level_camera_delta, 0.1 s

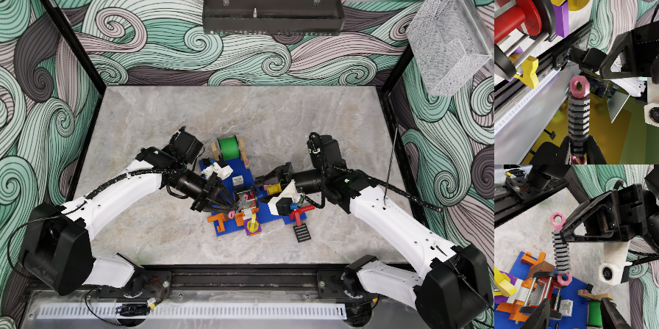R 41 674 289, -92 40 -3, -32 -70 63, 46. L -31 684 248, 85 37 -38, 45 -88 14, 16. Camera 890, 1 88 48, 100 -1 0

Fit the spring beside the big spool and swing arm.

R500500500500500500499 L502488510487494493484
